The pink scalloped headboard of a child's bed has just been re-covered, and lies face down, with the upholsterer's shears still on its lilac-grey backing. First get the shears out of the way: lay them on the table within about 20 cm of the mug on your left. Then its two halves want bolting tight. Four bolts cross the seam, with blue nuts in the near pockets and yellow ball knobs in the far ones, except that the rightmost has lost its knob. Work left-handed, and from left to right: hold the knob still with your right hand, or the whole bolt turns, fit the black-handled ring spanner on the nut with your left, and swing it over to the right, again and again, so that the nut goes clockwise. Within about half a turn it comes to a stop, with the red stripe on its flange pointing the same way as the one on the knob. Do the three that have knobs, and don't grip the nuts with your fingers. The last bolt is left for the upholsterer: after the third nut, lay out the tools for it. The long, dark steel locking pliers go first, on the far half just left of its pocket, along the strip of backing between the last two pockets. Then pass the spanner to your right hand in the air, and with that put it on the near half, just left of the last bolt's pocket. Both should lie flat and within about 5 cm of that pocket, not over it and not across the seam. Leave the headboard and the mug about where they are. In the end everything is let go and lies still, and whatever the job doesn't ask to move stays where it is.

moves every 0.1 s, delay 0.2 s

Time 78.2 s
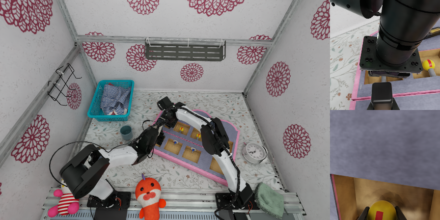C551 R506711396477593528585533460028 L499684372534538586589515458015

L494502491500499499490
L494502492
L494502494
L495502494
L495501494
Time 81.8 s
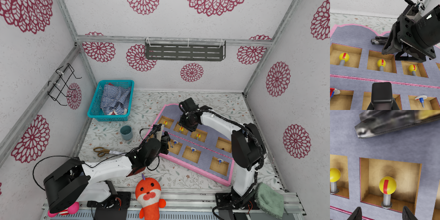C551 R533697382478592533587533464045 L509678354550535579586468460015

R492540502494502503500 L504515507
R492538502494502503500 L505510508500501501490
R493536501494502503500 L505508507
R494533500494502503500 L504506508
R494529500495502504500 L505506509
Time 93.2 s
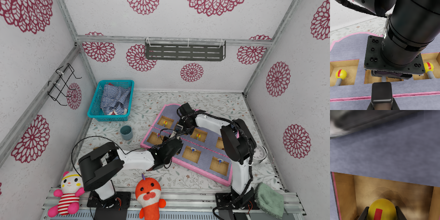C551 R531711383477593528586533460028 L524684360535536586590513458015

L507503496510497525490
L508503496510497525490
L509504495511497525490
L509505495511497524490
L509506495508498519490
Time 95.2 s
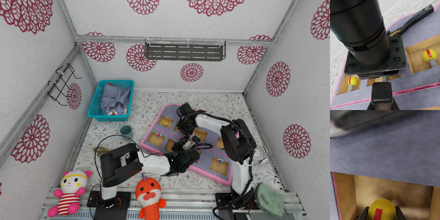C551 R531711383477593528586533460028 L532687356521531593580549465015

L495501494
L495501494
L495501494
L494501494
L495501495
L496501497
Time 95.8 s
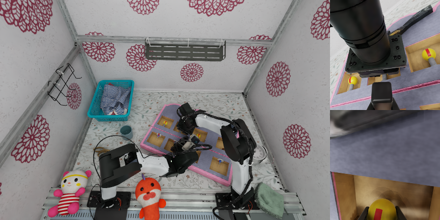C551 R531711383477593528586533460028 L531687355522531592580549464015

L498502499
L499502499
L499502499
L499502499
L499502500
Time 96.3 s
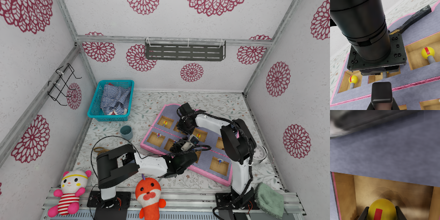C551 R531711383477593528586533460028 L531686355523531592580549464015

L499503500
L500502500
hold
hold
hold
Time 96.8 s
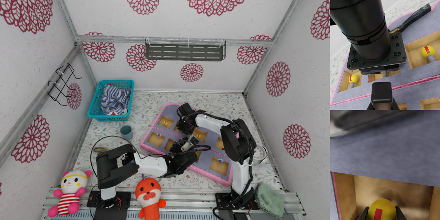C551 R531711383477593528586533460028 L530687354523532592579549463015

hold
L500500500497501495490
L500498501495501490490
L497495502492502484490
L494493504491502480490
L492492506490502476490
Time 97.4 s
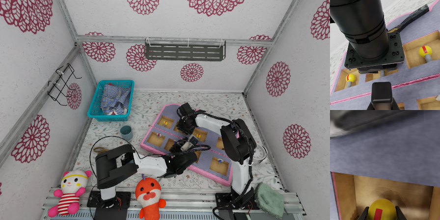C551 R531711383477593528586533460028 L530686354525534591582543461015

L492493507489502475490
L492493508490503474490
L492492508490503473490
L492492508490503472490
L493492508490503472490
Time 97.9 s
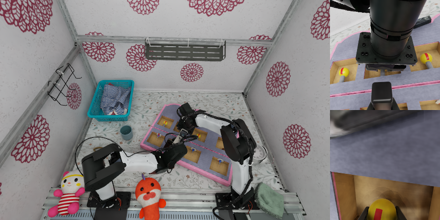C551 R531711383477593528586533460028 L523685357534538586589514458015

L492492508491503473490
L491493508492503474490
L490494508493502475490
L489495508493502475490
L489497508494502477490
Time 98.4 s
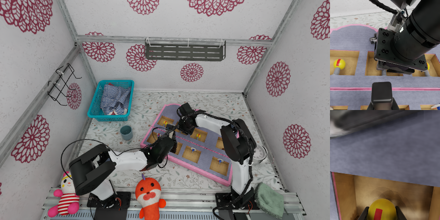C551 R531711383477593528586533460028 L516685361544539581590483459015

L489498507494501479490
L493497506496502483490
L494497505497502485490
L495497504498502486490
L495497504498501487490
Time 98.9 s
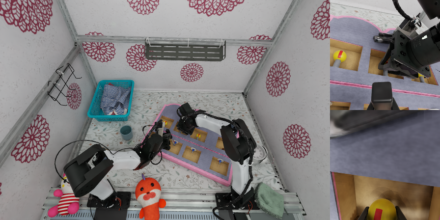C551 R531711383477593528586533460028 L511687363552536577583459463015

L497496504499501489490
L497496505500501490490
L497497505500501491490
L497498505500501491490
L499498505501501494490
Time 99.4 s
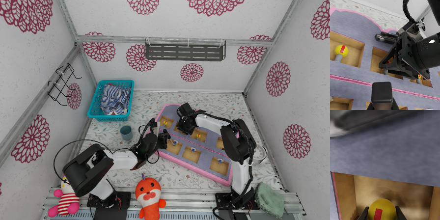C551 R531711383477593528586533460028 L508688364555535576579449466015

L501498504502501496490
L502497504503501497490
L502497504503501497490
L502497503503501498490
L501497503503501498490
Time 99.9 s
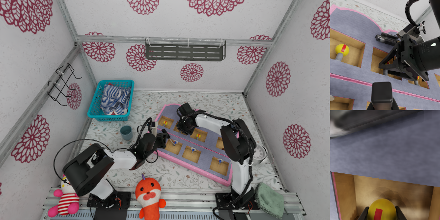C551 R531711383477593528586533460028 L507688364557534575576444467015

L501497503
L501497502
L501498501
L501498501
hold
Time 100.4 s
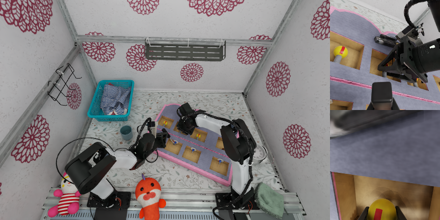C551 R531711383477593528586533460028 L508688365558531575575443466015

hold
hold
L501499501500500502490
L502499502500499504490
L503496504500499504490
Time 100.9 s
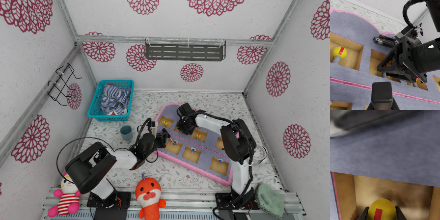C551 R531711383477593528586533460028 L508688365558531575575444465015

L504493507501499504490
L505493508501499504490
L506494509502499504490
L506496508502498504490
L506498507503498503490
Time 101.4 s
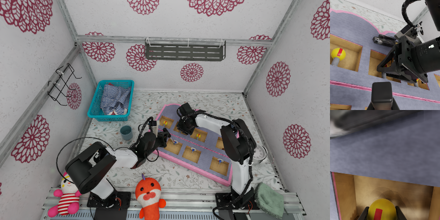C551 R531711383477593528586533460028 L509688366558533574577447464015

L504497506502498503490
L502497504502498502490
L502497503
L501498503
L501498503
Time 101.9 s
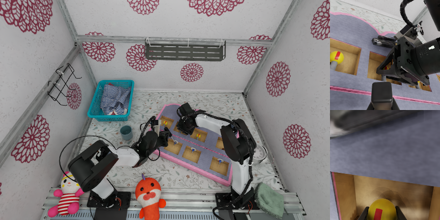C551 R531711383477593528586533460028 L510687367557533575578449463015

L501498503
L501498503
L500498502
L500498501
L500498501
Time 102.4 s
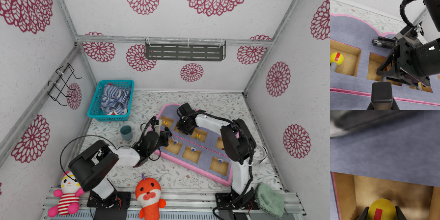C551 R531711383477593528586533460028 L511687367556533576578450463015

L499498501
L499498501
L499498501
L499498501
L499498501
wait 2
L498500500502497506490
L496502499505496513490
L499501498507496519490
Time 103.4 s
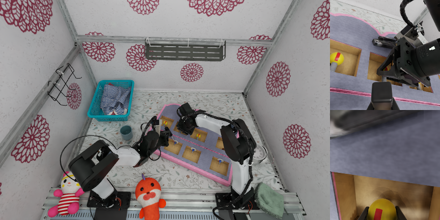C551 R531711383477593528586533460028 L511687367556534576579451464015

L500501497508497523490
L502501496509497526490
L503500495510496527490
L504500495510497528490
L505500494511497528490
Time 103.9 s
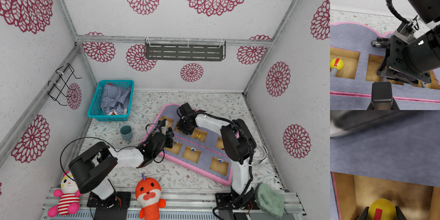C551 R531711383477593528586532460028 L516685365548536580588473460015

L506501494511497528490
L506501494511497528490
L506501495512497528490
L506501496512497528490
L507502496512497528490
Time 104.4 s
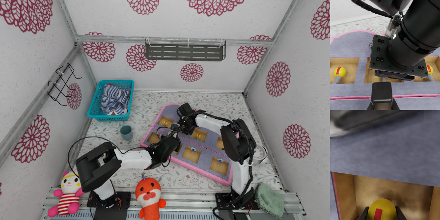C551 R531711383477593528586532460028 L522684362537537585591504458015

L507503496512497528490
L508504495512497527490
L508504495512497527490
L509505495512497526490
L509506496512498526490
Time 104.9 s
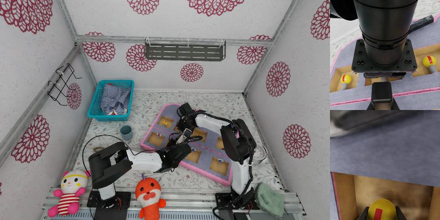C551 R531711383477593528586532460028 L529685358527535590585536461015

L510508495510499521490
L511509495507500516490
L503504498501500503490
L496499502496501491490
L492497502494501488490
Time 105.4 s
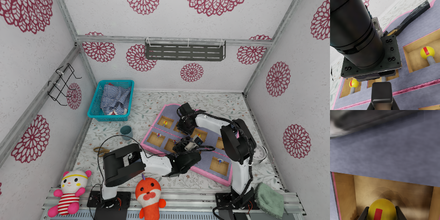C551 R531711383477593528586532460028 L534688356520530593574558465015

L489497503493500487490
L491499502495500490490
L493501498496500495490
L493504495497500498490
L493504492497500499490
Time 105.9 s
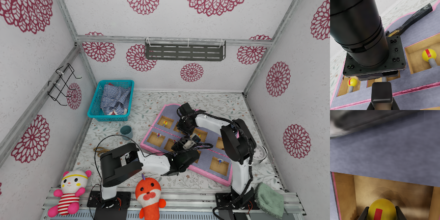C551 R531711383477593528586532460028 L532687357522532592579550464015

L493504489498500500490
L494505490
L493503491499501501490
L493501492500502500490
L493501493
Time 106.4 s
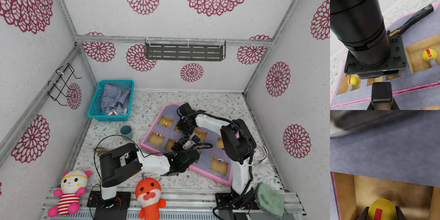C551 R531711383477593528586532460028 L532687356521532592580549465015

L494501494
L495501495
L496501495
L496501496
L498502498
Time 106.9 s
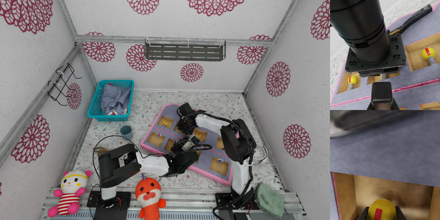C551 R531711383477593528586532460028 L531687355522532592579549464015

L499502499
L500503499
L500503499
L500503499
L500502500
L500502500
L500502500
hold
L501502500
L501502500
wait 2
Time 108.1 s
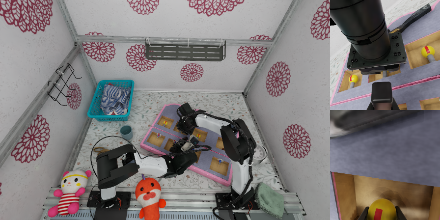C551 R531711383477593528586532460028 L530687354523532592579549464015

hold
L500500500497501495490
L500499501494502490490
L496496503492502484490
L493492504491501479490
L491491505490501476490
L491491506489501474490
L491492508489501473490
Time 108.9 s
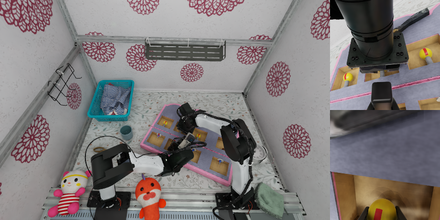C551 R531711383477593528586532460028 L528686355529536589585534459015

L491492508489502472490
L491492507490502472490
L492492506490502472490
L491493506490502473490
L490493507491502474490
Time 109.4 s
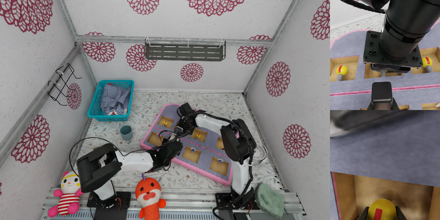C551 R531711383477593528586532460028 L522685359538538584590506457015

L489495507491502474490
L488496508492501475490
L488498508492501476490
L489499507493500479490
L492498505495500483490
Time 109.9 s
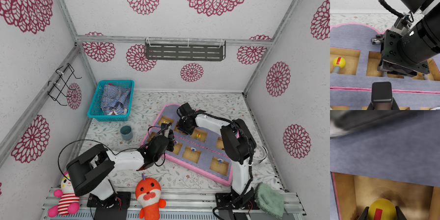C551 R531711383477593528586532460028 L514685362547537580588475459015

L493498504495500485490
L493498504496501486490
L494498504496501486490
L496497503498501488490
L496498503498500490490
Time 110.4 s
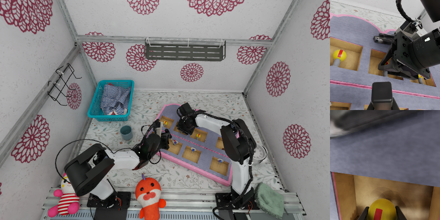C551 R531711383477593528586532460028 L510687364554535577581454464015

L496498504499500491490
L496499504498500491490
L498499504499500493490
L499499503500500495490
L501498504501500497490
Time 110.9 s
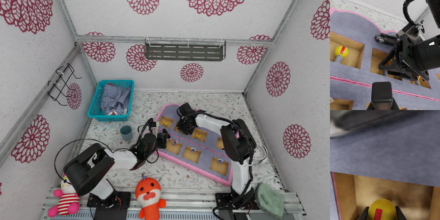C551 R531711383477593528586532460028 L508688364557533575577446466015

L501498504501500497490
L501498504
L501498504
L501498503
L501497502
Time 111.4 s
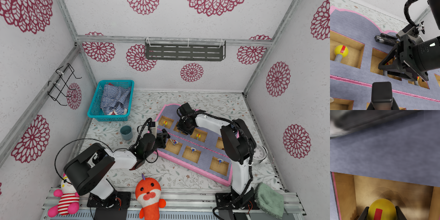C551 R531711383477593528586532460028 L508688365557533575576444466015

L501498501
hold
hold
hold
hold
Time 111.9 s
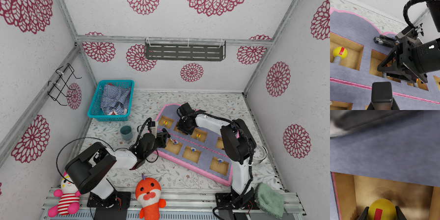C551 R531711383477593528586532460028 L508688365558531575575444466015

L501499501501500501490
L502500502501500503490
L503497505501499503490
L504494507502499504490
L506493508502500504490
L507493509503499505490
L507495509504499505490
L507497508504499505490
L505497505503499504490
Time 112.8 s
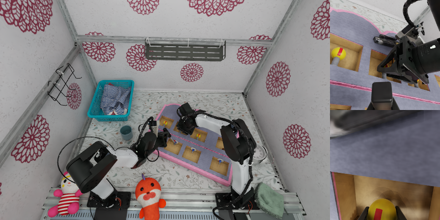C551 R531711383477593528586532460028 L509688367557533575577446465015

L503497503503499503490
L502497503502499503490
L501497503502499503490
L502497503502499503490
L502497503502499503490
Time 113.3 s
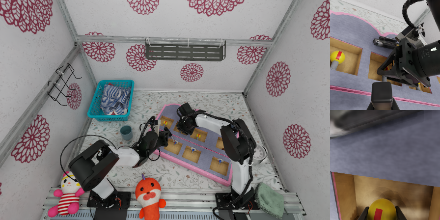C551 R531711383477593528586532460028 L510688367557533576577447465015

L501498503
L500498503
L500498503
L500498502
L500498502
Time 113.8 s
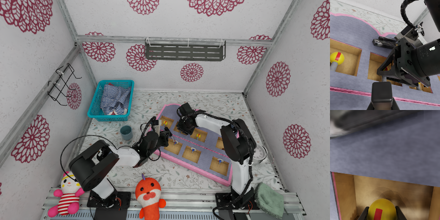C551 R531711383477593528586532460028 L511687367556533576578449464015

L500499502
L500499502
L500498502
L500499502
L500499502
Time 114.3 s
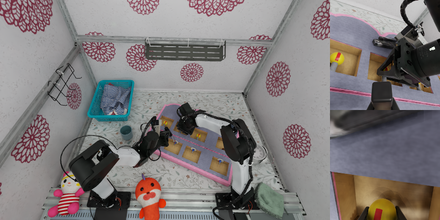C551 R531711383477593528586532460028 L511687367556533576579450464015

hold
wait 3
L498501500503498506490
L497503499505496513490
L499502498507496519490
L500502497507496523490
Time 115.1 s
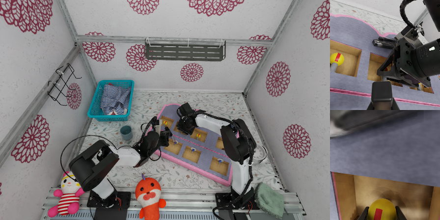C551 R531711383477593528586532460028 L511687367555533577580452464015

L501501495508497526490
L502501494508497528490
L503501493509497528490
L504501493510497528490
L505501493510497528490
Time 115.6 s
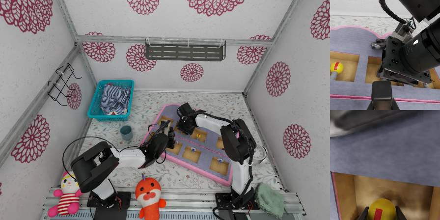C551 R531711383477593528586532460028 L517684365545535582589480459015

L505501493510497528490
L506502493510497527490
L507502493510497526490
L509503492508499521490
L511503492506500516490
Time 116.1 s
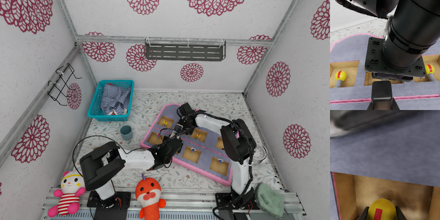C551 R531711383477593528586533460028 L524684361535535587590512459015

L507503494504501512490
L500501498499501500490
L495499501494502489490
L491500502493502488490
L488501502493502488490
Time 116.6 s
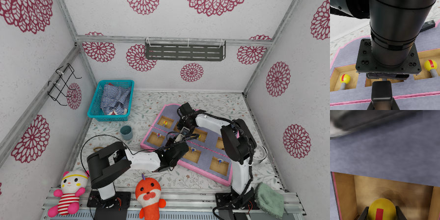C551 R531710383477593527585533460028 L527684360531535589589523460015

L489501500494501490490
L491503497495501494490
L491505493495500497490
L491505490496500498490
L491504487497500499490
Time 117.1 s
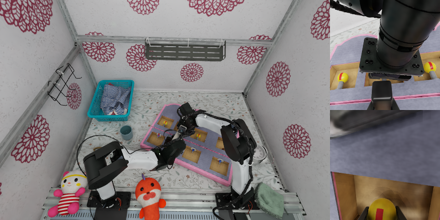C551 R531710383477593527586533460028 L525684361533536587590515459015

L491505487497501500490
L491503489498501500490
L492501491499501499490
L492501492
L492501492
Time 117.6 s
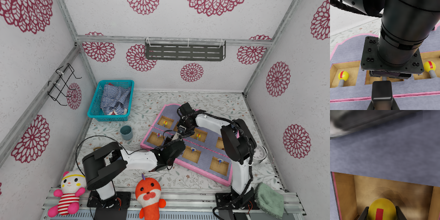C551 R531710383477593527586533460028 L525684360533536587590515460015

L493501493
L493501493
L493501493
L493501493
L494501495
L497502497
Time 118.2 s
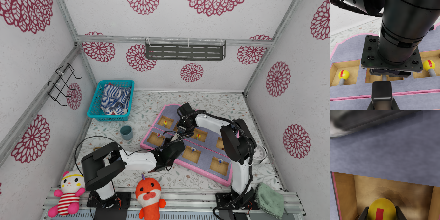C551 R531710383477593527586533460028 L523684359534536587590514459015

L499502498
L500503498
L500502499
L500502499
L500502499
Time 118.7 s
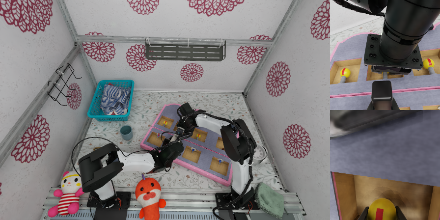C551 R531710383477593527586533460028 L523684358534536587590513459015

L501502499
L500502499
L501502499
L501502500
L500502500
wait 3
R500501500500500500515 L499499498502500499490
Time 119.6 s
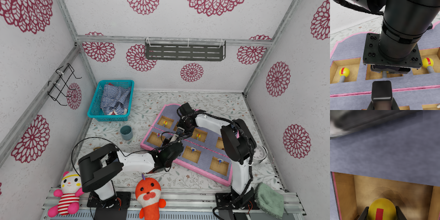C551 R531710383477593528586533460028 L523684358535536587590513459015

R500501500500499500515 L497497496504500498490
R501502498499500500514 L494500492503499499490
R499506494496500501500 L490504489501498502490
R504498485494500501500 L488495487500498504490
R508486479493500500500 L486486486499498505490
R506487481493500501500 L488485491499498504490
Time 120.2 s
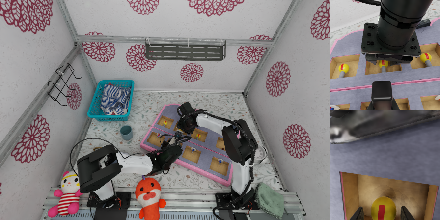C551 R532708384480593530587531462041 L521686354535537586589514457015

R510479480495499502500 L494473495499497499490
R514476479495499502500 L500464498498498496490
R526481477495499503500 L504459501498498488490
R534489476496498503500 L507458501498498482490
R530505477494498503500 L506474501497499485490
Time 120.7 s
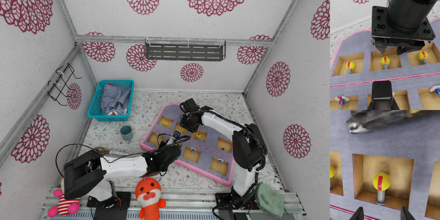C551 R537692379478592533588533465041 L519674351537537586590510457015

R530518477492498502500 L507488500494499485490
R530522477493498503500 L507493500493499483490
R528522479493498504500 L506492500494499482490
R525524486496500505500 L507493500493499479490
R520528493498500506500 L507495500492499476490
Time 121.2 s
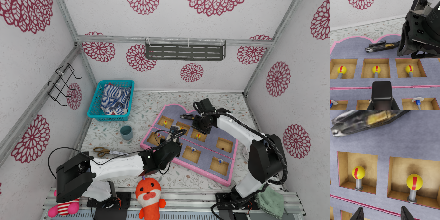C551 R553690372480592533588532464041 L521670350542536583590491458015

R508540497496501505500 L508500499491499473490
R497545503496501505500 L509502498490499471490
R487543507496501506500 L511502498490500469490
R486547506494500505500 L513502499490500468490
R486547500492500505500 L514507499491499469490
